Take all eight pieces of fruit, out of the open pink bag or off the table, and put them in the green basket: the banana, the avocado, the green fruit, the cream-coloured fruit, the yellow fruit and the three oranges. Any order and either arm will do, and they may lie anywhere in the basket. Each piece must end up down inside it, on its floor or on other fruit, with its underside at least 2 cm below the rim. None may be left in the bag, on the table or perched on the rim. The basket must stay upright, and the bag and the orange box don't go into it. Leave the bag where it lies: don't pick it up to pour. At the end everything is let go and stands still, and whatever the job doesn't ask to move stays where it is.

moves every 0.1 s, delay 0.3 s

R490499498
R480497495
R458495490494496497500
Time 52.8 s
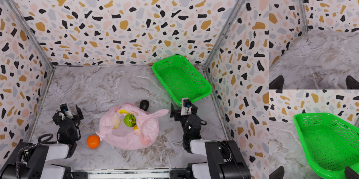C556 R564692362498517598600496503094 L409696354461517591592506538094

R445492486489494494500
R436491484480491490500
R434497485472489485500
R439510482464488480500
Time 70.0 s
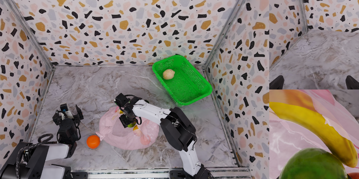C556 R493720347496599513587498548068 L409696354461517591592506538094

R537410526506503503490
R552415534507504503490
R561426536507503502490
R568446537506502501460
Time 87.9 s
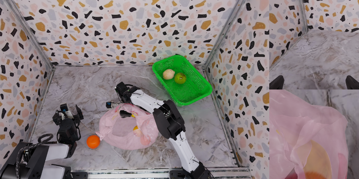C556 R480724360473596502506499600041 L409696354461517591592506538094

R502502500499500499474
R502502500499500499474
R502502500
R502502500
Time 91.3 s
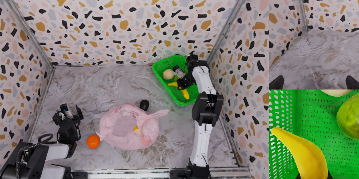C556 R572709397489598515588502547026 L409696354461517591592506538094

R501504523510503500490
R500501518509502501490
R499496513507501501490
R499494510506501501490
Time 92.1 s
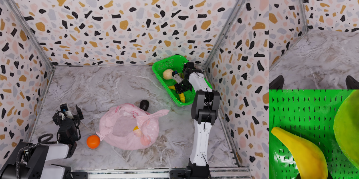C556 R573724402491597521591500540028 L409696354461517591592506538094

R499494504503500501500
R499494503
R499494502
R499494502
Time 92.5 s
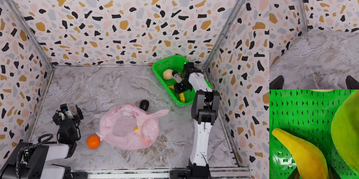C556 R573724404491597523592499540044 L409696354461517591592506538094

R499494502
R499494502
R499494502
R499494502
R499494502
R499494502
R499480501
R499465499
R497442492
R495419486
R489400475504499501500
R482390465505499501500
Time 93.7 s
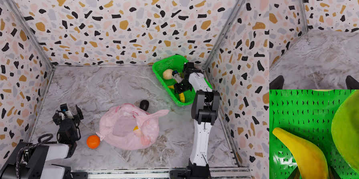C556 R573723403491597522592500540044 L409696354461517591592506538094

R472400449503498501508
R464415438501498501508
R457443425499498500517
R455462420498499500513
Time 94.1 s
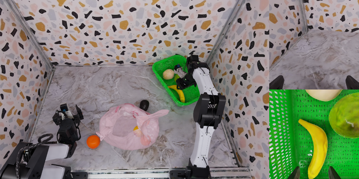C556 R570696396491596526591498540048 L409696354461517591592506538094

R455480420498500500520
R456487427501501500513
R457496432503501500514
R457502436505502500508
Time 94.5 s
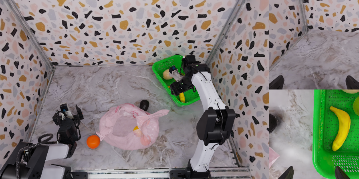C556 R554684371489597521589500545071 L409696354461517591592506538094

R458507439506503501505
R458510442507504501500
R459512445507505502500
R458514448507505502500
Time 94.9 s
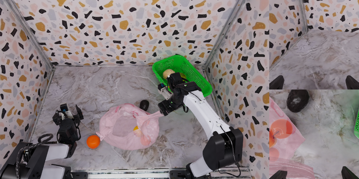C556 R541688348490598518588500548085 L409696354461517591592506538094

R463513456507507503500
R467511464506508503500
R475507477506509504500
R480504485506508504500
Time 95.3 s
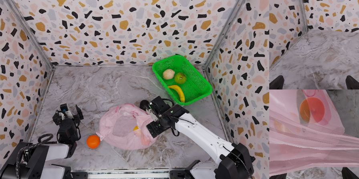C556 R526697325490598518586499552086 L409696354461517591592506538094

R487502495506507504500
R490501500506505503500
R494497504505504503500
R496494505505503502500
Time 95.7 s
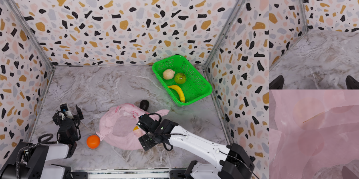C556 R518704314491598520587498549086 L409696354461517591592506538094

R498492505504502501500
R499493504503501501500
R499493504503500501500
R499493504503500500500
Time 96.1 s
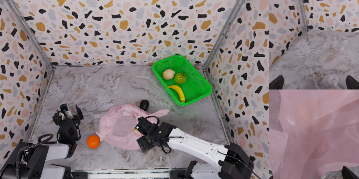C556 R517705314490597522589499546086 L409696354461517591592506538094

R499493503
R499493503
R498493502
R498494502
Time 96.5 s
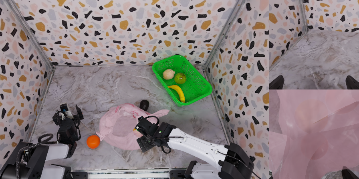C556 R517705314490597523589498546086 L409696354461517591592506538094

R499494501
R500496500
R500498499
hold
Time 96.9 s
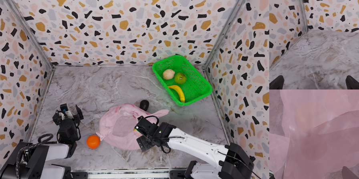C556 R516704315490596525589498546086 L409696354461517591592506538094

hold
hold
hold
R499511502
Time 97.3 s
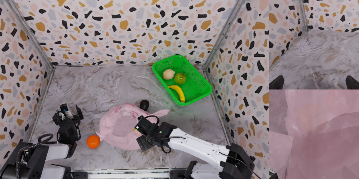C556 R516703315490596525589498546086 L409696354461517591592506538094

R497521504
R496537507
R496551508
R496549508
R494540510
R493528511502499503500
R495524509501499503500
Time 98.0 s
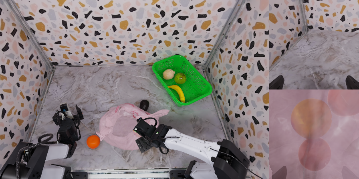C556 R516713315491597524589497546086 L409696354461517591592506538094

R498518506
R500514503
R502511500499499500460
R504511499499499500460
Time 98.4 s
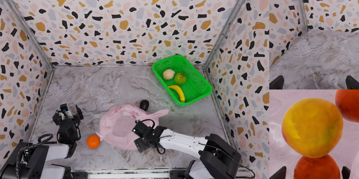C556 R514720318490596525589497546086 L409696354461517591592506538094

R505511498498499499460
R505511497498499499460
R504509497498499499460
R504508497498500499460
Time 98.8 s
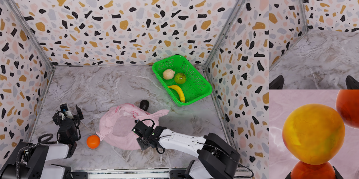C556 R513720319488596526589498546050 L409696354461517591592506538094

R504508497
R504508497
R505508497
R505508497
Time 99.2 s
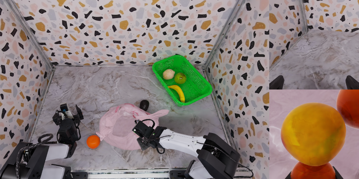C556 R513721319487596526588499547049 L409696354461517591592506538094

R505508497
R505508496
R505508496
R505508496
R505508496
R505494499
R505481503
R508460511
R509441519499501499490
R517429531501501501490
R529430536501501500490
R545444539500501498490
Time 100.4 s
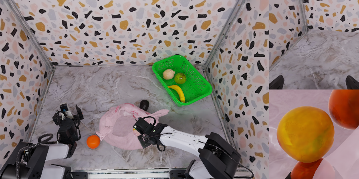C556 R514716322489596525589498545049 L409696354461517591592506538094

R551455539499500498490
R554465541499499498490
R552471544499498500490
R550480548500498500490
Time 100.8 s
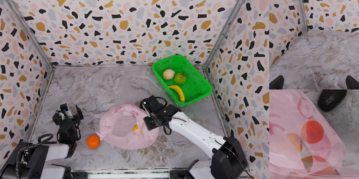C556 R526694340490595530593498537049 L409696354461517591592506538094

R549486550500497501490
R548491552501497501490
R548493554502498502490
R547497556503498503490
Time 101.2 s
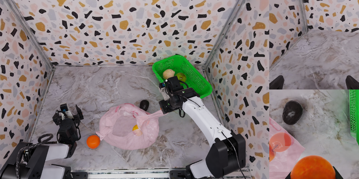C556 R543688356492595532595497532049 L409696354461517591592506538094

R547500556503498503490
R545506557504499503490
R544511557504499503490
R541520557504499503490
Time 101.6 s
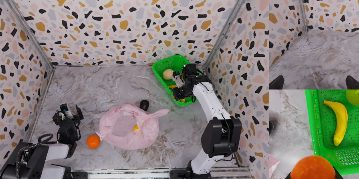C556 R565688377493594533596497527049 L409696354461517591592506538094

R540525559505500503490
R533533553505500503490
R527537548505499503490
R516535538505499502490
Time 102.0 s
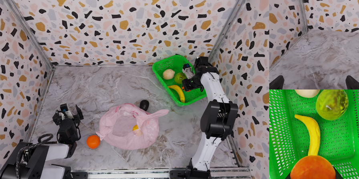C556 R580695393493594534597498524049 L409696354461517591592506538094

R508531532505499502490
R502522523505498502490
R499515521506498502490
R499509517506499501490
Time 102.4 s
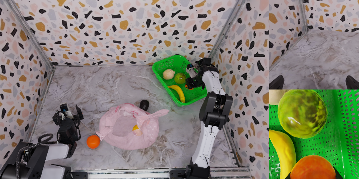C556 R590713406493594534598499522049 L409696354461517591592506538094

R498507515505499501490
R498504511504499502490
R497504507
R497502505502499502519
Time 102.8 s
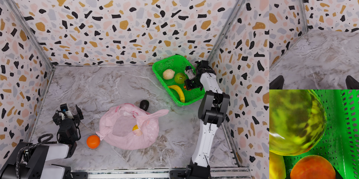C556 R590718409493593536597499523049 L409696354461517591592506538094

R497501505501499502519
R497501504501499502517
R496501503
R497499503
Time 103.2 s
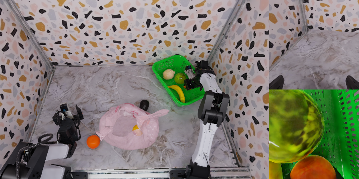C556 R590718411493592538597498523067 L409696354461517591592506538094

R498498503
R499498503
R500498503
R500499502
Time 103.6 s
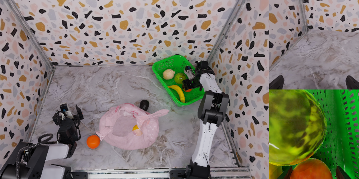C556 R590719411491592538597500524067 L409696354461517591592506538094

hold
hold
hold
R499490497
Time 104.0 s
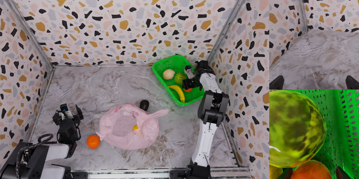C556 R590719412491592538597500524067 L409696354461517591592506538094

R498479493
R490460481
R482440469
R469425454
R458421445
R447436437501501499505
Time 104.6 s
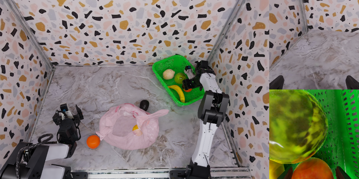C556 R589716408490593536597501524067 L409696354461517591592506538094

R444454433499502499505
R444472430497504499510
R446480430497505499507
R446487430498506499511
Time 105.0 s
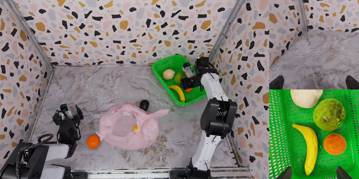C556 R573693392489591540596500527072 L409696354461517591592506538094

R447491431500506499507
R447497433501507499509
R448501437502508499505
R449506440502509499500
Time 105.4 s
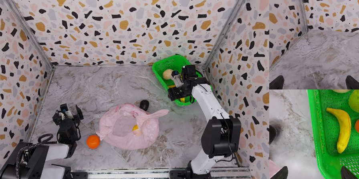C556 R555689372488592537596501529084 L409696354461517591592506538094

R451509442503510499500
R453513443503510499500
R455515445504511499500
R461515454504512500500
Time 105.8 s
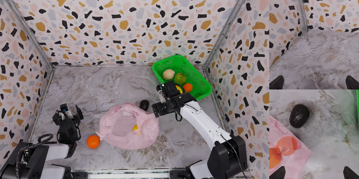C556 R531692347488593535595501531091 L409696354461517591592506538094

R467514463505513500500
R478512476505513500500
R485514484505512499500
R494515492504510499500
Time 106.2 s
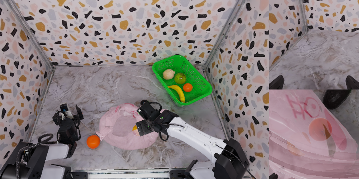C556 R513697328488593534595500532091 L409696354461517591592506538094

R499513498504508499500
R504508502504507499500
R506504503504505498500
R507502502504504498500
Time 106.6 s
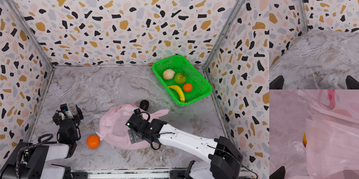C556 R507701323489593536596501527091 L409696354461517591592506538094

R508502501504503497500
R508503501504502497500
R508503500503502497500
R507502500503502498500
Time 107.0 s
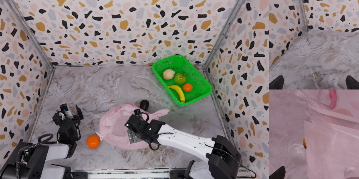C556 R506702324489592537597502524091 L409696354461517591592506538094

R504499501
R502498501
R501496501
R500496500
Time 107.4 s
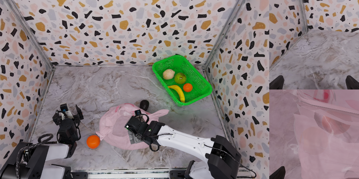C556 R508703324493592538597499523091 L409696354461517591592506538094

R500497500
hold
hold
hold
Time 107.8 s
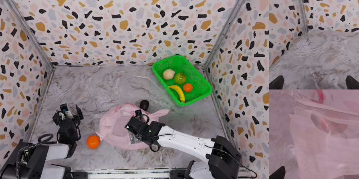C556 R508702324493591540598498522091 L409696354461517591592506538094

hold
R498510504499502500500
R496520509499505500500
R493534517499508500500
R492546522499511499500
R494543523500509499500
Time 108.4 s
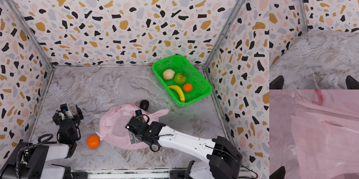C556 R508703324492591540598499521091 L409696354461517591592506538094

R494534522501506501500
R494523518502503502500
R495518516501502502500
R498514510
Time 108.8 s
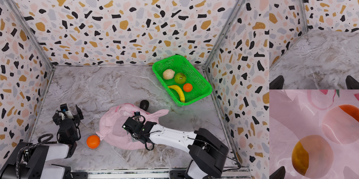C556 R506715329497592539599497514091 L409696354461517591592506538094

R500511506
R501508503499500499460
R502508502499500498460
R503509501499500497460
